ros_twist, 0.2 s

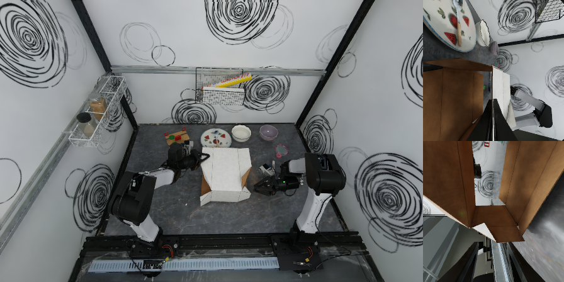R 224 -156 98, -7 99 -15, 8 -14 -99, 47. L 369 79 154, 47 -84 -27, 0 -31 95, 3. Camera -138 82 884, 64 -3 -77, -2 -100 2

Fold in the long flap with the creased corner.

right_twist: {linear: {x: 0.035, y: -0.033, z: 0.045}, angular: {x: -0.01, y: -0.60, z: 0.01}}
right_gripper: {position: 0.047}
left_twist: {linear: {x: 0.000, y: 0.000, z: 0.000}, angular: {x: 0.00, y: 0.00, z: 0.00}}
left_gripper: {position: 0.000}
